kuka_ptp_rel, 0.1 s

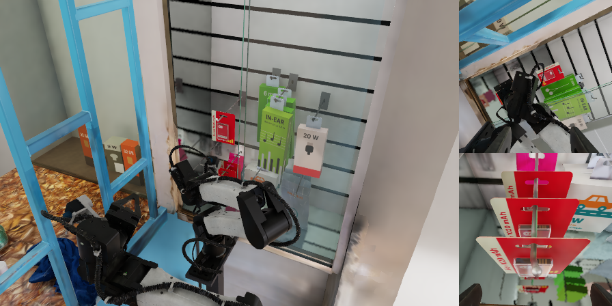R joints -26 32 11 -32 52 45, 79 -357 103, -1 -87 -49, -100 1 1, 93. L joints 1 16 20 4 77 -71, 122 9 299, 25 -97 3, -44 -8 89, 53. Camera -343 515 847, 33 -78 -53, -92 -39 0

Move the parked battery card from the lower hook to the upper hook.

R: PTP_REL {A1 0.20, A2 -0.12, A3 0.09, A4 -0.17, A5 -0.01, A6 -0.01}
R: GRIP(94.0)
L: GRIP(53.8)
